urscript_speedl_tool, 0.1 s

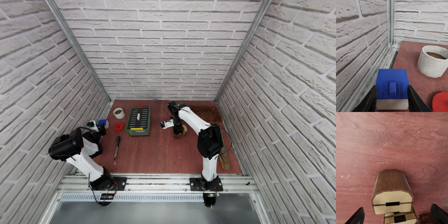R 70 701 401, -2 100 4, -15 -4 99, 94. L -548 731 441, -24 15 96, 97 -1 25, 46. Camera 810, 1 78 62, 100 -1 0

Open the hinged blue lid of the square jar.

speedl(in_tool([0.000, 0.000, 0.000, 0.00, 0.00, 0.00]), a=5) # right
rq_move(0) # right
speedl(in_tool([-0.006, 0.004, 0.010, 0.00, 0.00, 0.00]), a=5) # left
rq_move(130) # left
